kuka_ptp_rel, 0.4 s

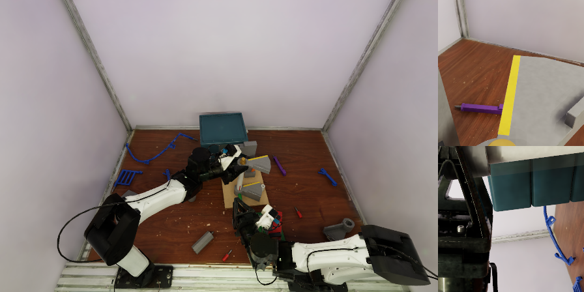R joints 82 73 25 40 63 103, 193 -23 208, 95 32 -7, -10 9 -99, 21. L joints -38 91 57 23 29 6, 336 -44 241, 40 -90 -18, -91 -40 0, 42. Camera -110 35 874, 64 1 -77, 2 -100 0

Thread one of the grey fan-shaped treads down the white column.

R: GRIP(20.1)
L: PTP_REL {A1 -0.17, A2 3.82, A3 -5.26, A4 9.09, A5 -0.33, A6 -0.09}
L: GRIP(0.0)
